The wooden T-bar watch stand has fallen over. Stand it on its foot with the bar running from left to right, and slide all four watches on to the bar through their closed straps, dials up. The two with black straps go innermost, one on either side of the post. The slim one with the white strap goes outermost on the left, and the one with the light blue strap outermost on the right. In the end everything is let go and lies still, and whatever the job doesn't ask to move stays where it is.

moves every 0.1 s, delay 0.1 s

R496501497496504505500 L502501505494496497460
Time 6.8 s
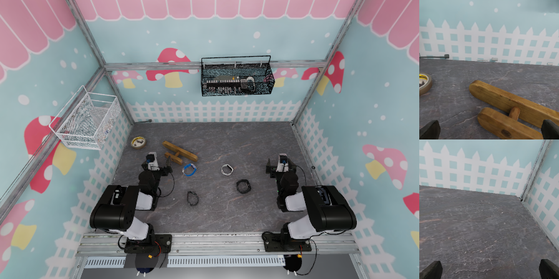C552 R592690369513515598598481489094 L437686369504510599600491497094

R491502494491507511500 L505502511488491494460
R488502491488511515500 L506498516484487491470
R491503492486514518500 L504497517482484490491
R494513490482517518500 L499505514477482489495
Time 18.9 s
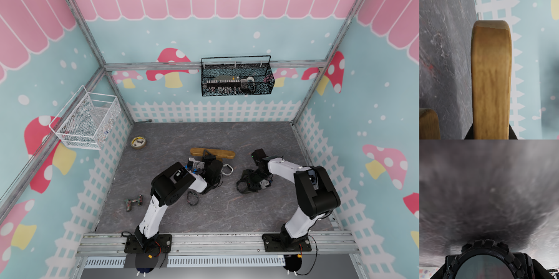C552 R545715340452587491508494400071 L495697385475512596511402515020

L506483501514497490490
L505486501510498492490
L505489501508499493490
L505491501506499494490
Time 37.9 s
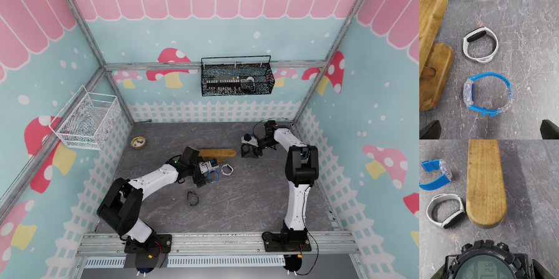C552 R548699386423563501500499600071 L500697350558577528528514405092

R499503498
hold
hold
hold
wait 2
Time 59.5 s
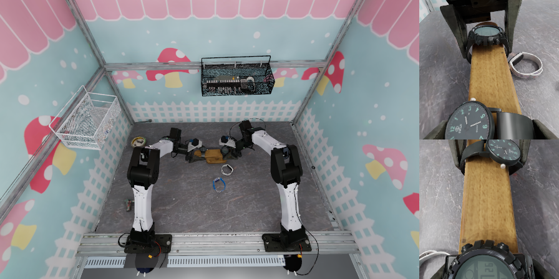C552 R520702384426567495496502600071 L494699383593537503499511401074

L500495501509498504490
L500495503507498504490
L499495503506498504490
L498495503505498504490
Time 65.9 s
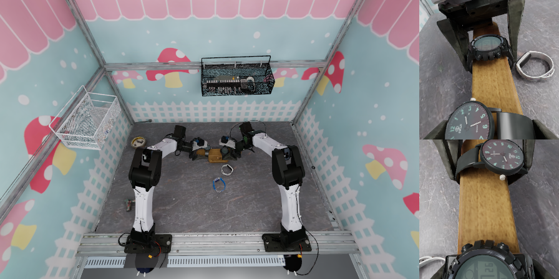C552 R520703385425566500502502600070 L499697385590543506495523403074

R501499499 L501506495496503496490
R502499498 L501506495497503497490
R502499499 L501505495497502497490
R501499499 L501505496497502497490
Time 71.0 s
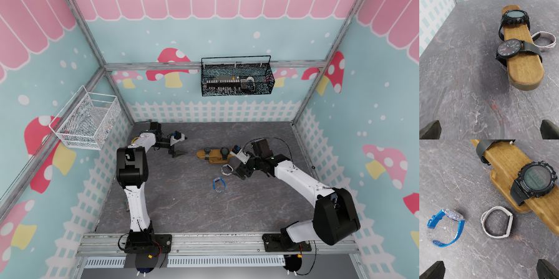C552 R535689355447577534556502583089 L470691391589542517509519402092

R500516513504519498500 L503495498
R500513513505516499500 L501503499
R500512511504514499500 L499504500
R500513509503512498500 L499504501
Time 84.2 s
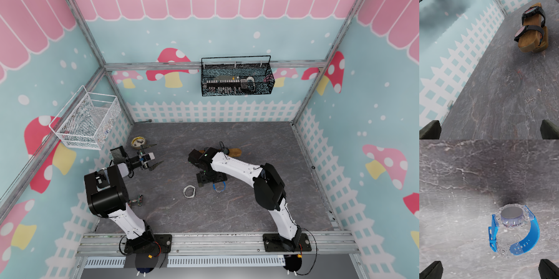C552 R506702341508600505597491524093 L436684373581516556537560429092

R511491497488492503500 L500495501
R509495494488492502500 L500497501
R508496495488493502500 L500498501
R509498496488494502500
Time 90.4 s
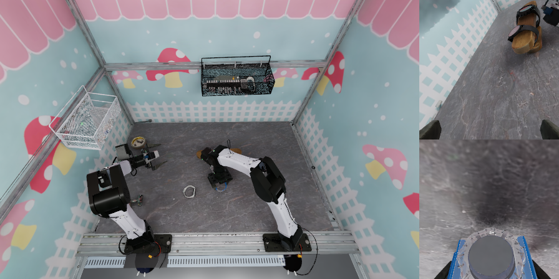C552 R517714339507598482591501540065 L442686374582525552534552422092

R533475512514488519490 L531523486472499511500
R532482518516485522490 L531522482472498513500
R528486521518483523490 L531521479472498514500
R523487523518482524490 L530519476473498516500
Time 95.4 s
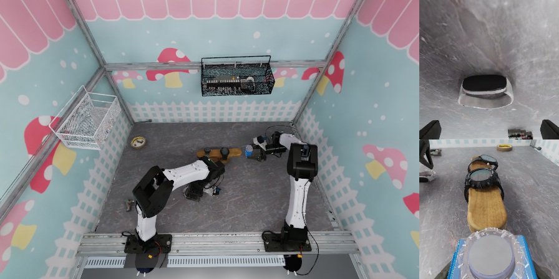C552 R554700386405530502502501600065 L478707331460591506486500401092

L495517506
L496515506
L497512505
L496511504
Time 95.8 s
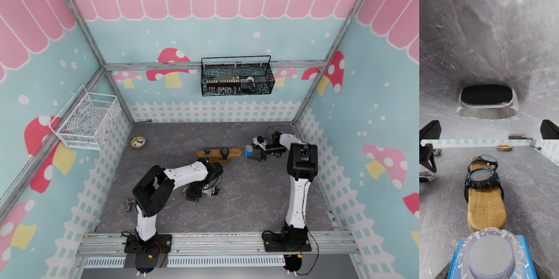C552 R554700386405530502502501600065 L477711332460592506487501401092

L495512503
L494513503
L495511503
L497508503
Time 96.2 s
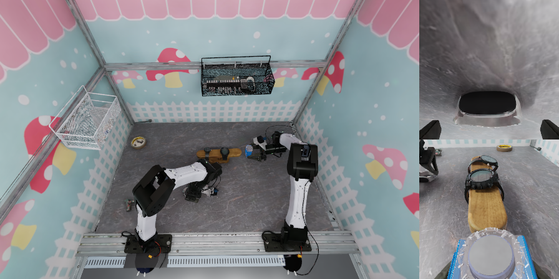C552 R554700386405530502502501600065 L476713332461592507488502401092

L498507503
L498506502
L497506502
L497505502500500500482
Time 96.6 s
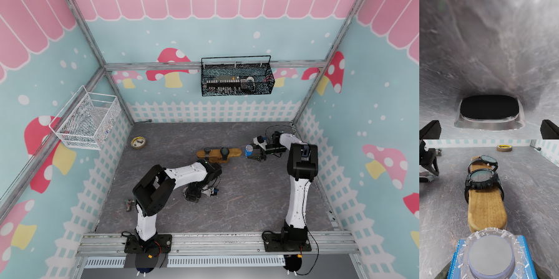C552 R554700386405530502502501600065 L476714333461592507487502401092

L497504501500500500482
L499502501500500500489
hold
hold
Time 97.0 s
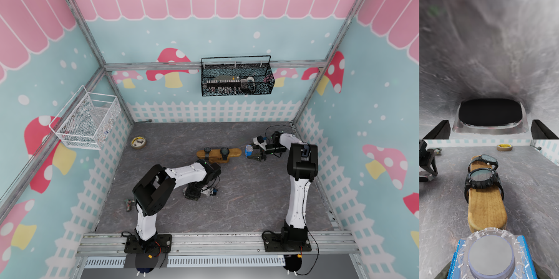C552 R554700386405530502502500600065 L476715333461592507487502401075

hold
L500500500500500500476
L500500500500500500476
L500500500500500500487
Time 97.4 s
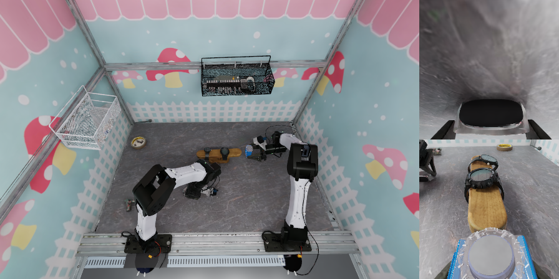C552 R554700386405530502502500600065 L476715333461592507487502401064

L500500500500500500488
L500500500500500500488
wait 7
L500500500500500500514
L500500500500500500509
L500500500500500500506
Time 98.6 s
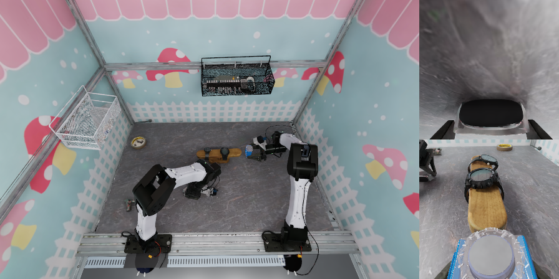C552 R554700386405530502502500600065 L476715333461592507487502401070

hold
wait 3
L498502500
L496503500499499501500
L496503500
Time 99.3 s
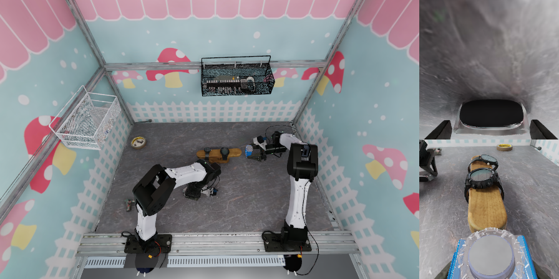C552 R554700386405530502502500600065 L476715333461592507487502401072

L498502500
hold
hold
L500500500500500500479
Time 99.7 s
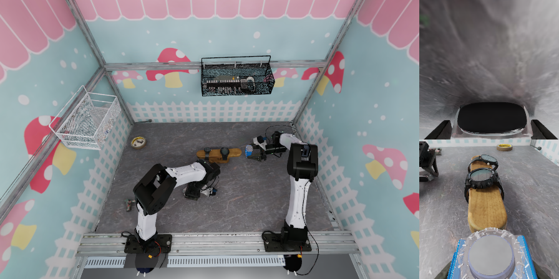C552 R554700386405530502502500600065 L475716333460592506488501401072

L500500500500500500479
L500500500500500500488
L500500500500500500488
L500500500500500500488
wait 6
L498487498
L497475496500500499490
L496470500499500494490
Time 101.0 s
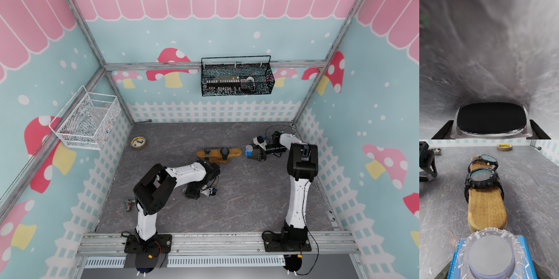C552 R554700386405530502502500600065 L474715333460591505488501401063

L498467506500499488490
L499471515501498481490
L500479520500499476490
L502486523500500473490
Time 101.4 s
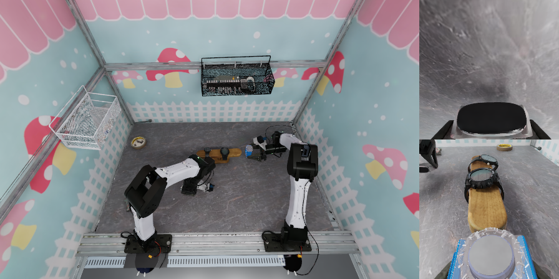C552 R554700386405530502502500600065 L471709336467594504491501400063

L504490525500501471490
L505491524500502470490
L507491525501502468490
L508489526502502467490
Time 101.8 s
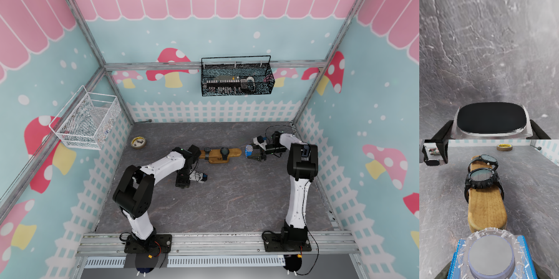C552 R554700386405530502502500600065 L467708343490599501497501400063

L509487526503503467490
L510485527503503467490
L511484527504503466490
L512484529504503466490
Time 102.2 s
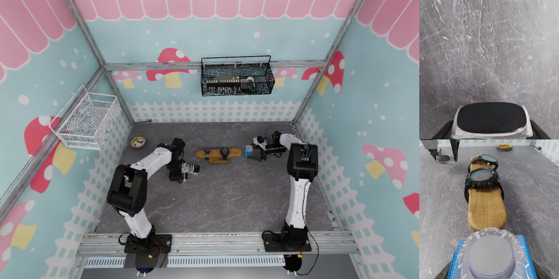C552 R554700386405530502502500600065 L464707351516599501501501400063

L514485531504503466490
L516485533504503466490
L516484532504502466490
L518482532504502466490
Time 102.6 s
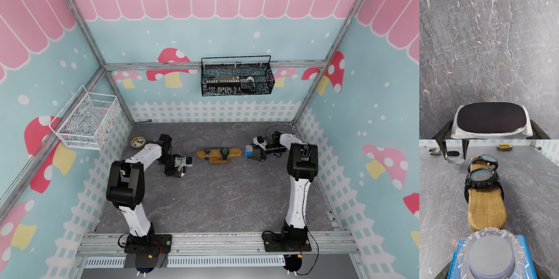C552 R554700386405530502502500600065 L462707359541591502504500400063

L519480532505501466490
L522479531505501465490
L524478531505500465490
L526477530505500466490
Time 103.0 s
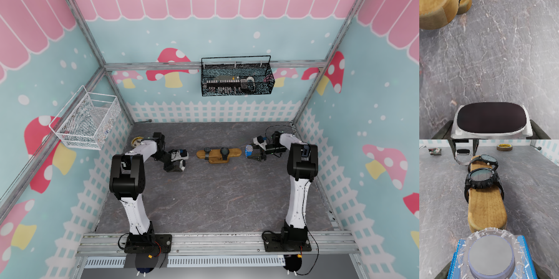C552 R554700386405530502502500600065 L464706367564577503507499400063

L526477528505500469490
L524477524505500473490
L521477521504500476490
L519478518504499479490
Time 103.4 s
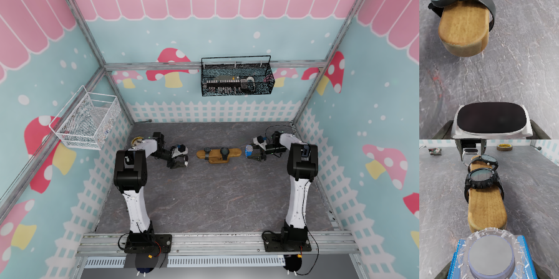C552 R554700386405530502502500600065 L468705374579561505507498400063

L517479516503499482490
L515481514502499484490
L515482513502499485490
L515483513502500485490
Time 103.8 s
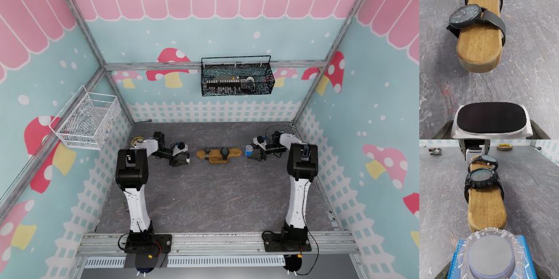C552 R554700386405530502502500600065 L471704377585552507509499400063

L515483512502500485490
L512484510502500487490
L510484508502500490490
L509484506502501491490
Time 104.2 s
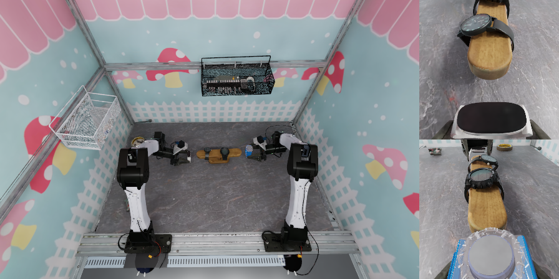C552 R554700386405530502502500600065 L472704380588546508510498401063

L508485504502501492490
L508485503502501493490
L508486503502501493490
L507487503502501494490
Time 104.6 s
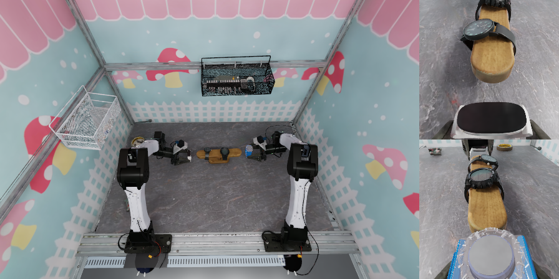C552 R554700386405530502502500600065 L473703380589544509511498401063

L505489502502501495490
L503492502501501497490
L501496501
hold
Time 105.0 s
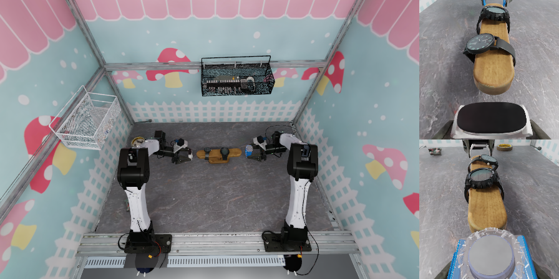C552 R554700386405530502502500600065 L475700381592539509510500400063

L500502498
L499503497
L499503497
L500503498
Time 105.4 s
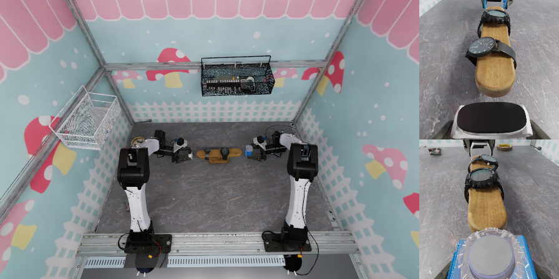C552 R554700386405530502502500600065 L475699381592539509510500400063

L500503499
L500503499
L500502499
L500503499
L500502499
L499502499
L499502499
L499502499
L499502500
L499502500
L499502500
R497501501 L502502500
R493502501500499499490 L506502501
R490502501 L509503501
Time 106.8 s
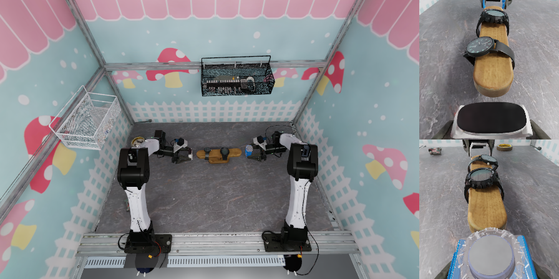C552 R554700386405530502502500600065 L475699381592539508509499400063

R488502501501498498490 L510502503
R491501500 L507500504
R496499501 L503498505
R499499501 L500498505
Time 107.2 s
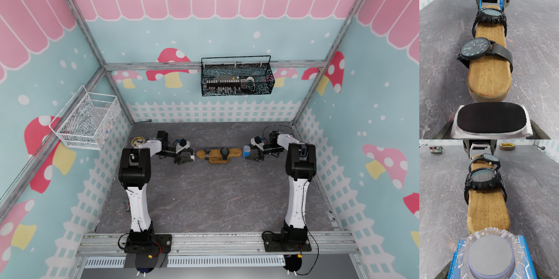C552 R551701386405531500500500600065 L478700380592539507508498400063

R500498501 L500498504
R500498501 L500498503
R500498501 L500498503
R493498500500499499490 L506498502500500501490
